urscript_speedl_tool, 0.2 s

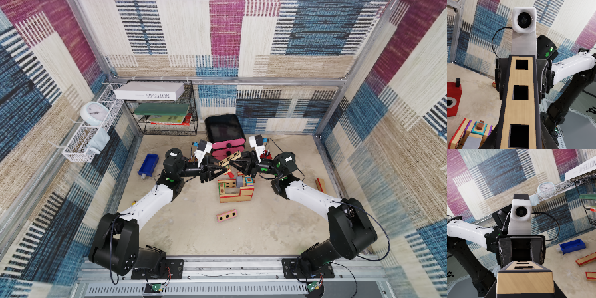R 37 578 410, -98 -18 7, 0 40 92, 31. L 6 605 397, 100 -3 6, 4 -41 -91, 31. Camera 911, 1 78 63, 100 -1 0

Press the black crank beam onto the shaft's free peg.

speedl(in_tool([0.005, -0.010, 0.005, 0.04, -0.02, -0.03]), a=5) # right
rq_move(255) # right
speedl(in_tool([0.000, 0.000, 0.000, 0.00, 0.00, 0.00]), a=5) # left
rq_move(255) # left
